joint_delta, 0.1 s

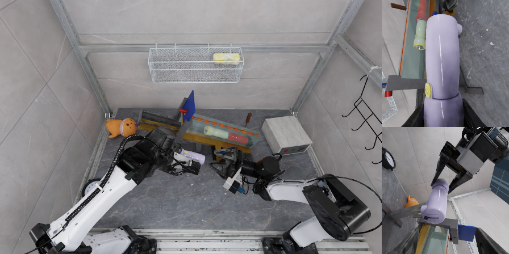R joints 30 88 27 80 -49 -66, 250 -16 266, 18 96 20, 14 -23 96, 72. L joints -39 68 74 -54 -7 78, 265 119 281, 58 -34 -74, -68 29 -67, 44. Camera -114 72 896, 63 0 -77, -1 -100 0

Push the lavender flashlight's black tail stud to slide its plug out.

R501499492492495489501 L499499504501497495456
